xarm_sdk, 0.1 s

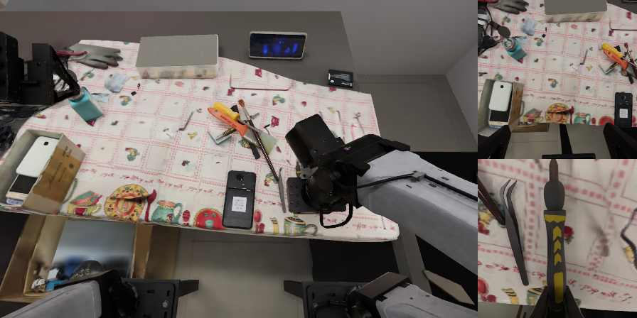R 196 -136 34, 7 2 -100, 2 -100 -2, 15. L 273 273 307, 47 -1 -88, -1 -100 0, 95. Camera 56 -3 551, 43 2 -90, 2 -100 -1
right.set_servo_cartesian([196.1, -136.2, 34.5, -178.7, -4.0, 1.1])
right.set_gripper_position(133)
left.set_servo_cartesian([273.4, 272.9, 306.9, 179.7, -28.2, -0.5])
left.set_gripper_position(850)

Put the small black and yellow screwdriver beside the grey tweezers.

right.set_servo_cartesian([198.1, -141.1, 26.7, -180.2, -6.5, -0.4])
right.set_gripper_position(0)
left.set_servo_cartesian([273.4, 272.8, 307.0, 179.7, -28.2, -0.5])
